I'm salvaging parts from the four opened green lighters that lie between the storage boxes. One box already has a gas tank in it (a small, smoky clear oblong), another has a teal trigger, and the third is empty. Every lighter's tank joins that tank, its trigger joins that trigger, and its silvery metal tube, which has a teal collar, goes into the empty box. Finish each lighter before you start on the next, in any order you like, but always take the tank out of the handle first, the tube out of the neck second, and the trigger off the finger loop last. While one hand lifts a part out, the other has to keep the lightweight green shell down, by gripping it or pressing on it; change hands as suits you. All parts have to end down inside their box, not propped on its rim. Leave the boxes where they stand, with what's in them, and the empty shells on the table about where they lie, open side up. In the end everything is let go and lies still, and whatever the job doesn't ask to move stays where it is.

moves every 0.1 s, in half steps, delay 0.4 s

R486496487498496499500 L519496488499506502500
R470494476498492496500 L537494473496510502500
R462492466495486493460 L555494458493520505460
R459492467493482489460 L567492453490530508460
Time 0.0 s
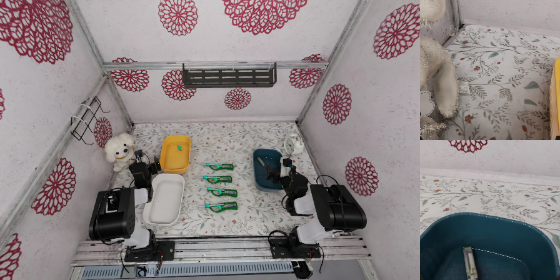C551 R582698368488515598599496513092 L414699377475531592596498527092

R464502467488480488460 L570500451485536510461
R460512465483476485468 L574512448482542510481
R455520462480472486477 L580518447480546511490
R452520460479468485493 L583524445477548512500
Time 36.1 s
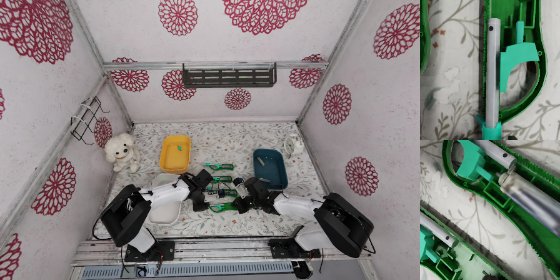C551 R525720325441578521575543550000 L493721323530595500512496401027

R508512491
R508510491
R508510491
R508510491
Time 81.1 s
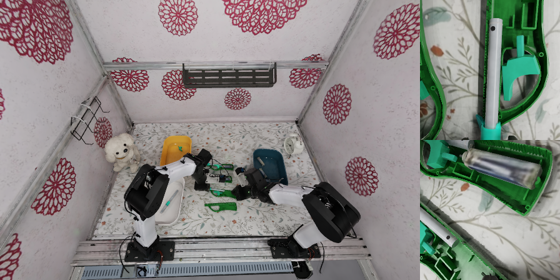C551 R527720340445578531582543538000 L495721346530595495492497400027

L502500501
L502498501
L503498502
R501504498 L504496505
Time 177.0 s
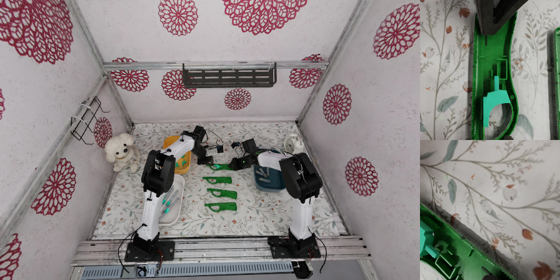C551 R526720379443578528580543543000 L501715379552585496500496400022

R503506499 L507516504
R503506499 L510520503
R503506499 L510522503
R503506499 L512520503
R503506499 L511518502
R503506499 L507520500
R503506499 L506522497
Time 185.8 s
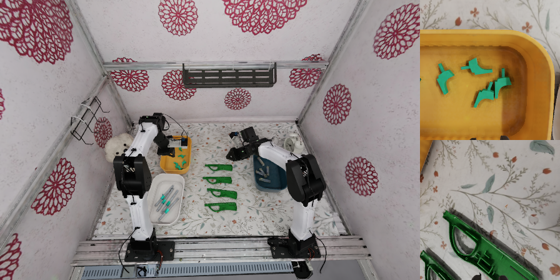C551 R522701383444578528580542544038 L450692379528596502500501400017

R508488491 L490496485494500503500
R507490492 L489496487494500503500
R507490492 L491496488
R504488493 L494496494
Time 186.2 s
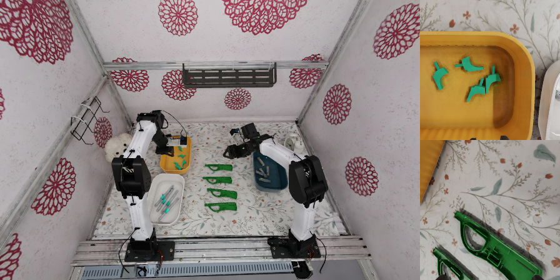C551 R522697382444578527580542543059 L450691377528596499500499400017

R504488493 L498500496
R503490495
R502492497
hold
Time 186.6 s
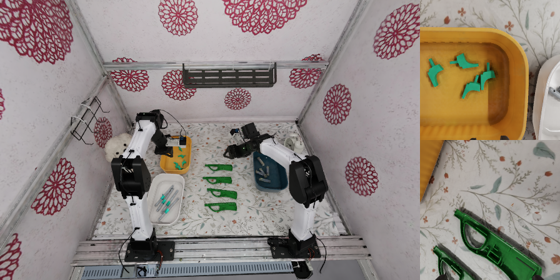C551 R523697382444579527580542542059 L449690375527596497501496400017

hold
hold
hold
hold
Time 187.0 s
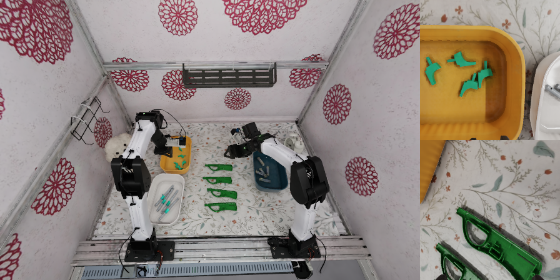C551 R523696381444579526580543542059 L449689375527596496500496400017

hold
hold
hold
hold
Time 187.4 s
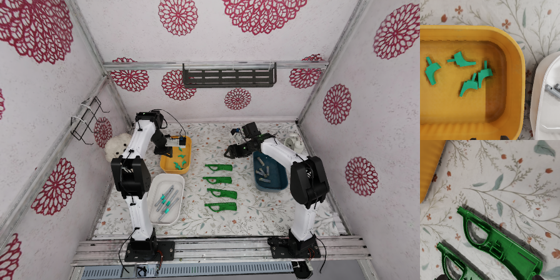C551 R523696381444579526580543542059 L449689375527596496500496400017

hold
hold
hold
hold
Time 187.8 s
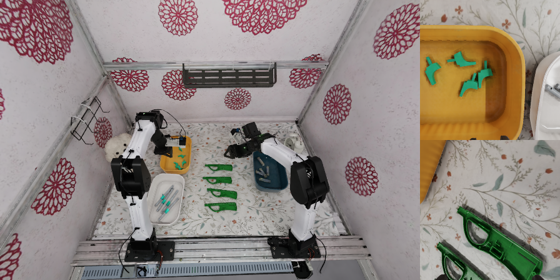C551 R523696381444579526580543542059 L449689375527596496500496400017

hold
hold
hold
hold
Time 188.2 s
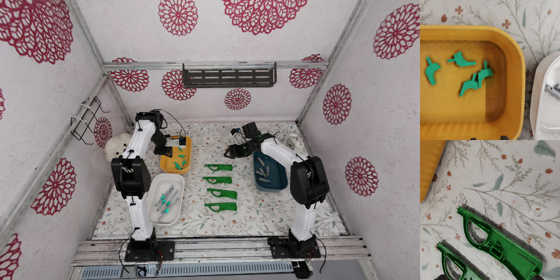C551 R523695381444579526580543542059 L449689375527596496500496400017

done
